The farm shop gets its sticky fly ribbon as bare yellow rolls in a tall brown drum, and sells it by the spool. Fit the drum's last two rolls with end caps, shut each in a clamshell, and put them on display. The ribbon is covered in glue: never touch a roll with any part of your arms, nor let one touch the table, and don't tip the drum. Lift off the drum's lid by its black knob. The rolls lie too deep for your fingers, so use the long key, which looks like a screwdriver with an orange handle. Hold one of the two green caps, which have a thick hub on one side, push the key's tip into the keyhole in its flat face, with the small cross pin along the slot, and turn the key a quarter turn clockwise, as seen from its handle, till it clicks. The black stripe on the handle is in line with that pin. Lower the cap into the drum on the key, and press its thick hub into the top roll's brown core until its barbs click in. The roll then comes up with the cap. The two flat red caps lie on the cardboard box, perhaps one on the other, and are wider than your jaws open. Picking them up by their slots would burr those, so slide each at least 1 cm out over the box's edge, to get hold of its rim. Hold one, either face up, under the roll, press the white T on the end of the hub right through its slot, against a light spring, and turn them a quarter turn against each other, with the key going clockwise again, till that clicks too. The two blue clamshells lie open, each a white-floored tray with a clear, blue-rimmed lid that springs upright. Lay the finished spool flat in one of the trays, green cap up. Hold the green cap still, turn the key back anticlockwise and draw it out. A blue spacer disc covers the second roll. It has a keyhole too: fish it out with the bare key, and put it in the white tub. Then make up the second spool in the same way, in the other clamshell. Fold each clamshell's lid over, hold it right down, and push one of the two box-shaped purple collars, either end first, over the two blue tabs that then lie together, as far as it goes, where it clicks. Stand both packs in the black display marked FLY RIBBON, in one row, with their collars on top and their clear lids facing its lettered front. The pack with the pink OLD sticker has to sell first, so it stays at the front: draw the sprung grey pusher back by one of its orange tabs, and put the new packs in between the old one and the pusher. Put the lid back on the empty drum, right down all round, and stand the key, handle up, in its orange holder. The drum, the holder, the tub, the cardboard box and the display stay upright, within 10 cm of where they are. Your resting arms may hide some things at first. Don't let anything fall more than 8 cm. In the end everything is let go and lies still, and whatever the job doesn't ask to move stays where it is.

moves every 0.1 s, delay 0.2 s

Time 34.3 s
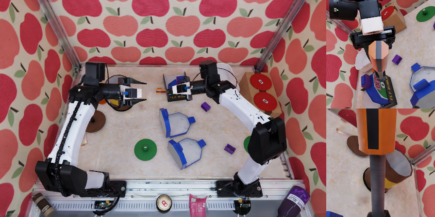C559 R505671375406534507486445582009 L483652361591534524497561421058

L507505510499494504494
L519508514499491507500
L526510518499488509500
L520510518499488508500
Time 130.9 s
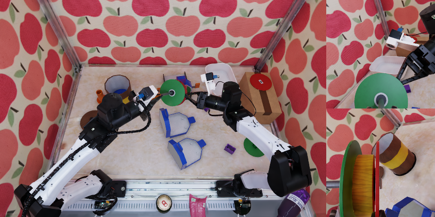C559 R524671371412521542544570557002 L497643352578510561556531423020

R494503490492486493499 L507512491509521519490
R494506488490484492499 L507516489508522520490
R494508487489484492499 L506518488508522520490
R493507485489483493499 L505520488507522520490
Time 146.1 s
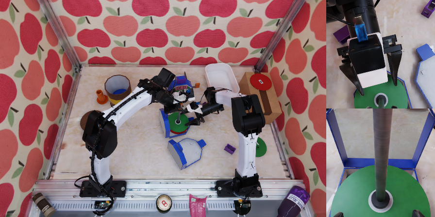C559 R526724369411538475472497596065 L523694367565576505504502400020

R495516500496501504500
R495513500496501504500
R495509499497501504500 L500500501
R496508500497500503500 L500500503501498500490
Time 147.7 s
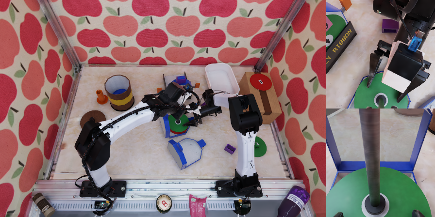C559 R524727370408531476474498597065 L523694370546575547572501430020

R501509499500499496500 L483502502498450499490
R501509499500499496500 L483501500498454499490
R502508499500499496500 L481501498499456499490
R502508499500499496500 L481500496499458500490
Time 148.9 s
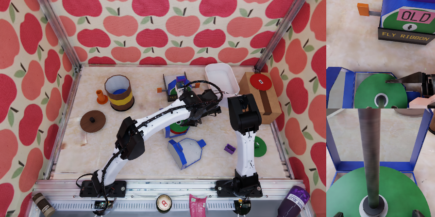C559 R523727370408531476474498596065 L520694371482576562596499529020

R503507499500500496500 L505485501503517498490
R503507499501500496500 L504483501502516498490
R503507498500500496500 L502483500502512498490
R503507498500500496500 L500483498502508498490
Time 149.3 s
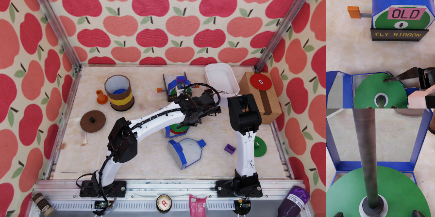C559 R523727370408531476474498596065 L520694371490575565599499517020

R503507498500500496500 L499483498502505498490
R503507498500500496500 L498483499502503498490
R503507498500500496500 L497483499502502498490
R503507498500500496500 L497483498502502498490
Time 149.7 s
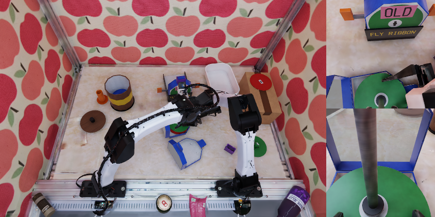C559 R523727370408531476474498596065 L521694371494576565599500510020

R503507498500500496500 L497483498502501498490
R503506498500500496500 L496483498502501497490
R503506498500500496500 L497483498502501497490
R503506498500499496500 L498484499502501497490
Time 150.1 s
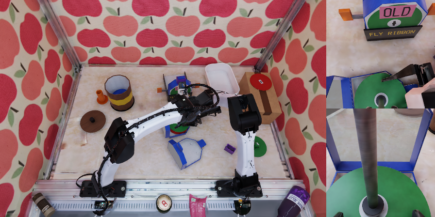C559 R523727370408531476474499597065 L521694371494576565600500509020

R503506498500500496500 L499485499502501498490
R504506500501500497500 L500485500503500498490
R505506501502500497500 L500486501503500498490
R505506502502500497500 L500486501504500498490
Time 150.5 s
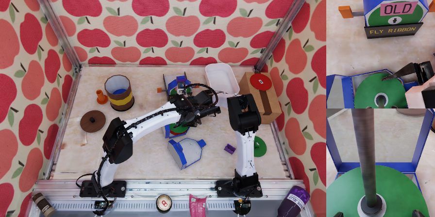C559 R523727369408531474473500596065 L520694370495577563600499508020

R505506502502500497500 L501486502504500498490
R505506503502501496500 L501487503504499498490
R506507503502501496500 L501487504505499498490
R506507504503501496500 L502488504505499498490
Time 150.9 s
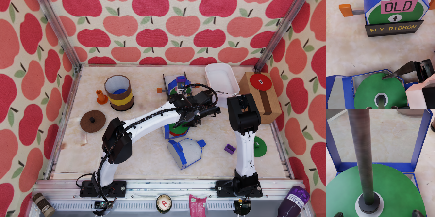C559 R522727368408530474473501596065 L519693369496578562600500507020

R506507504503500497500 L502488504505499498490
R506507504503500496500 L502488505505499498490
R506507504503501496500 L502489505505498497490
R506508504503501496500 L502490505504498497490
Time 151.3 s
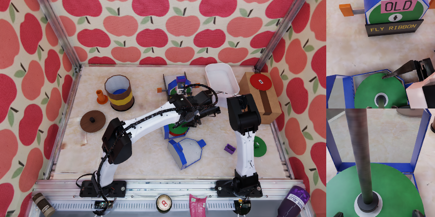C559 R522727368408530474473501596065 L519693369496578562600500507020

R506508504503501496500 L502491506504498497490
R506509504503501495500 L502491506504498497490
R507509503503500495500 L502492505504499497490
R507509503503500495500 L503492505503499497490
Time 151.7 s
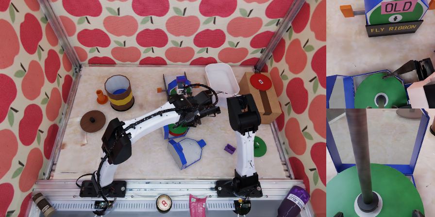C559 R522726368408528474473501596065 L519693369495578563600500507020

R507509503503500495500 L503493505503499497490
R507510503503500494500 L503493505503499497490
R507510503503500494500 L503493505503499497490
R507510503503500494500 L500495504503496498490
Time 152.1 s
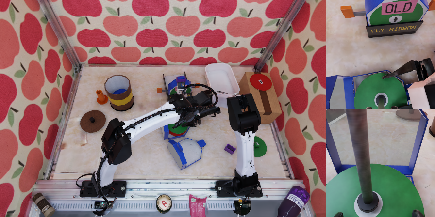C559 R522726368407528474473500596065 L519692369495578563600500507020

R507510503503500494500 L497496503503493498490
R507510503503500494500 L494499501503487498490
R507512503503500493500 L492504499502483499490
R508513503503500492500 L494505499502481499490
R509516503504500491500 L497507501501480500490
R509518503504500490500 L503507504502486500490
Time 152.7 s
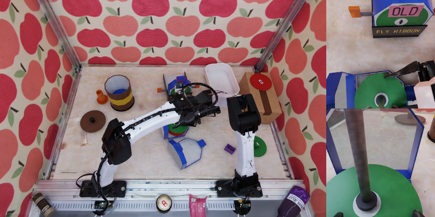C559 R521724369406524474474501596065 L518690368492577563599499515020

R509518503505500490500 L507505507502492499490
R509518502505500490500 L506505507503495498490
R509519503505500490500 L507504507503500498490
R510519502505500490500 L509503508503505498490
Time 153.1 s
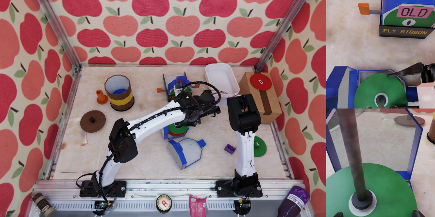C559 R521724369406524474474501597065 L518690367486578562597500523020

R510519502505500490500 L506503507503506499490
R509519502505499490500 L502502505503506499490
R509518501504499490500 L499499504502500498490
R509518500504499490500 L497498503502496498490
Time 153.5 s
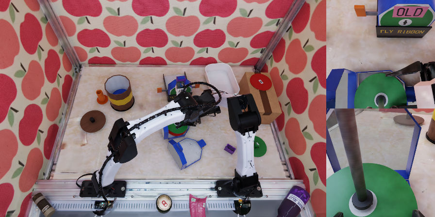C559 R522724369406524475474501597065 L518690368488577563598501518019

R509518500504499490500 L499497504502495498490
R509518501504499490500 L501496504502495497490
R509518501504499490500 L501496505502495497490
R509520501504499489500 L501498505502495497490
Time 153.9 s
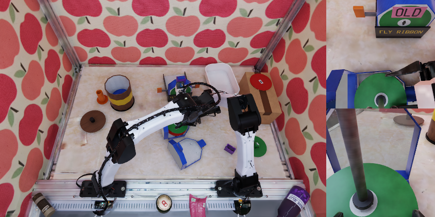C559 R521723369406524475474501597065 L518689368488577563598501518019

R509521501505499489500 L502500505502495498490
R509522501505499488500 L502500505502496498490
R509523501505499488500 L502501506502496498490
R510524501505499488500 L502502506502496498490
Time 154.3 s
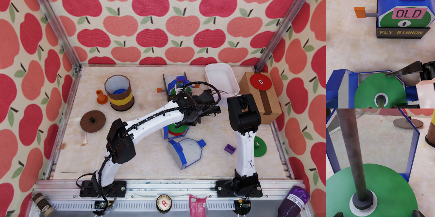C559 R521722369406522475474501597065 L518688368488577563598500518019

R510524501505499488500 L503502506502496498490
R510524501505499488500 L503502506502497498490
R510524501505499488500 L503502505502497498490
R510524501505499488500 L503502505502498498490
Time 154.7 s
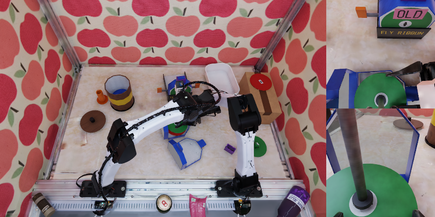C559 R521722369406522475474501597065 L518688368487577563598500519019

R510524501505499488500 L503501505502498498490
R510524501504499488500 L503501505
R509523501504499488500 L503500504
R509522500504499488500 L503500504
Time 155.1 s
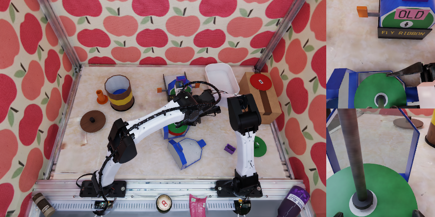C559 R521723369406523475474500597065 L518689368487577563598500521019

R509522500503500489500 L503499503
R509521500503500489500 L503499503
R509521499503499489500 L503499503
R509521498503499489500 L503499502
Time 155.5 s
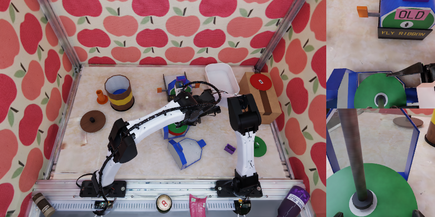C559 R521723370406523475474499597065 L518689368486577563598500521019

R509521498502499489500 L503499501
R509521498502499489500 L503499501
R508521498502499489500 L502500501
R508521498503499489500 L501501501500499499490
R508521498503499489500 L501504500
R508521498502499489500 L501506499499498500490
R508521497502499489500 L501509498499497500490
R508521497502499489500 L501512499498496501490
R507520497502499490500 L500510498498497501490
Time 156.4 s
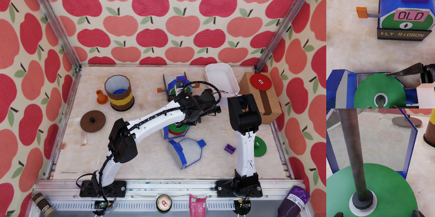C559 R522723370406524476475499597065 L518689368486576563598499522019

R507518496501499491500 L500511498498497501490
R506517495500499491500 L498512497498497501490
R506516495500499491500 L498514496497497502490
R505516495500499492500 L498515496497498502490
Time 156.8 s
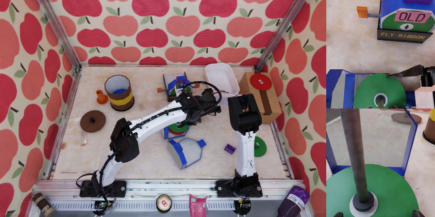C559 R522724371406526476475497597065 L519690369485576564597498525019

R505516495500499492500 L498515496497498503490
R505515495500499492500 L498515496497499503490
R505515495500499492500 L498515496496499504490
R505514494499499493500 L498514495496500504490
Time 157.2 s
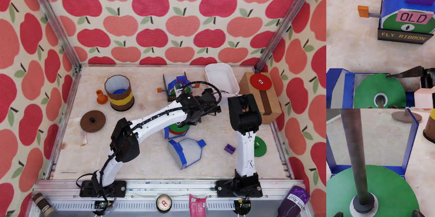C559 R522725371407527476475497597065 L519691369485576564596497527019

R505514494499499493500 L498514495496500504490
R505514494499499493500 L497513494496501504490
R505513494499499493500 L497513494496501504490
R505513494499499493500 L497513494496501504490
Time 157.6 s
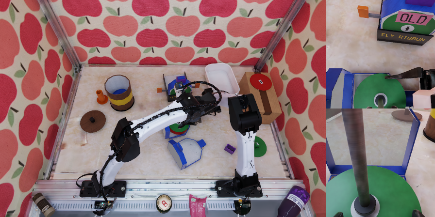C559 R523725371407528476474496597065 L519691370484575564596496528019

R505513494499499493500 L497513494496501504490
R505513494499499493500 L496512494496501504490
R504512494499499494500 L496511494496501504490
R504511494499499494500 L496510494496501504490
R503507495499499497500 L493512491493502506490
R503507495499499497500 L492513492493502506490
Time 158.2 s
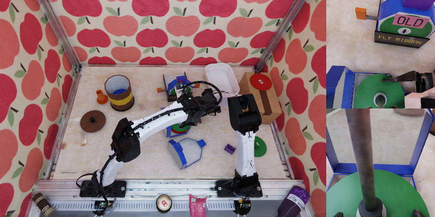C559 R523727371408531476474497597065 L520691370485574566595493529019

R503507495499499497500 L492513492493502506490
R503507496499500497500 L492513492493502506490
R503507496499500497500 L492512492493502506490
R503507496499499497500 L492511492493502506490
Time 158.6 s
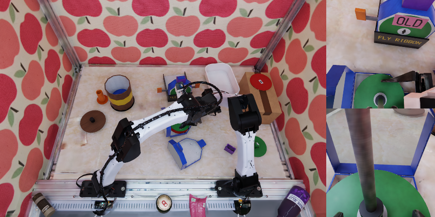C559 R523727371408531476474497597065 L520691370485574566595493529019

R503507496499499496500 L493510492493502506490
R503507496499499496500 L493510492493502505490
R503507496499500496500 L494510492494502505490
R503507496499500497500 L494509493494502505490
R503507496499500497500 L495509492494502505490
R503507496499499497500 L495508493495502504490
R503507496499499496500 L495508493495502504490
R503507496499499496500 L494508494495501504490
R503507497499500496500 L494507494495501505490
R503507497499500496500 L495507494496501504490
R503507497499500496500 L495507494496501504490
R503507497499500496500 L495506495496502505490
R503507497499500497500 L495506495495502505490
R503507497500500497500 L497504497495503505490
R503507497500500496500 L498503498495504505490
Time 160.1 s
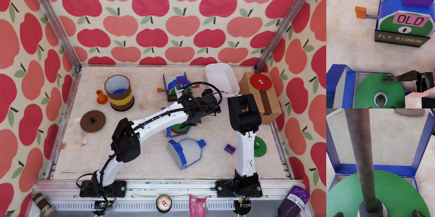C559 R523727370408531476474497596065 L520692370485574565596494529019

R504507497500500496500 L501501500496505505490
R504506500501500496500 L505498504498505504490
R505506500501500496500 L506495506499505503490
R505506501501500496500 L507493507500504502490
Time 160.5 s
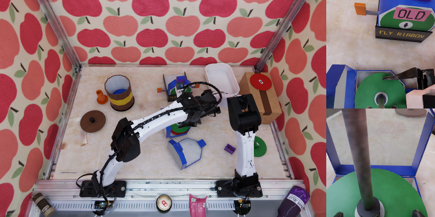C559 R522727369408530475474499596065 L520692370486577563597497526019

R505506501501500496500 L505491506501504502490
R505506501501500496500 L504488506502504501490
R505506502502500496500 L503486505503502501490
R505506502502500497500 L502483505503501500490
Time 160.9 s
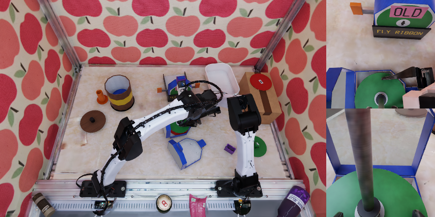C559 R522727369408530475473500596065 L521692370486578561598500522020

R505506503502500497500 L502480505504499499490
R505506503502500497500 L501482506505498499490
R505506503502501497500 L503487508505498499490
R505506503502501497500 L509488513508497496490
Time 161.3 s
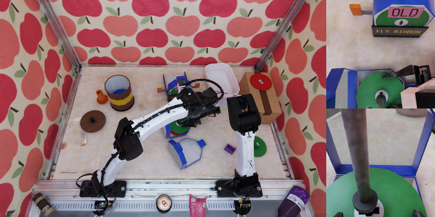C559 R522727369408530474473500596065 L520689369487580559598502519020

R505506503502501496500 L513488516510497494490
R506506502501501496500 L514487517511497493490
R506506502501501496500 L514486517511497493490
R506506502501501496500 L514486517512497492490
